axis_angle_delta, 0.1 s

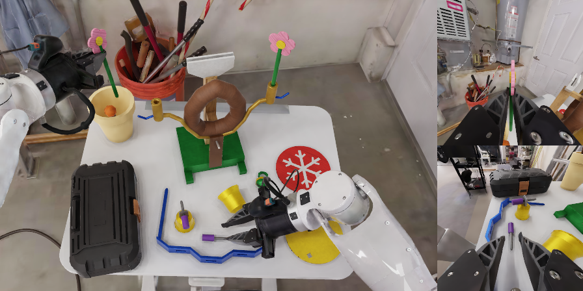R 340 -61 41, 0 77 -64, 100 -1 -1, 25. L 599 191 295, 82 -49 -28, -46 -87 18, 8. Camera 7 -15 868, 56 -3 -83, -1 -100 3

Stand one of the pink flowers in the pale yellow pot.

right position: 0.0 0.0 0.0; gripper: 2.5
left position: 1.2 1.4 -1.2; rotation: -0.01 0.36 0.93 2.5; gripper: 0.1
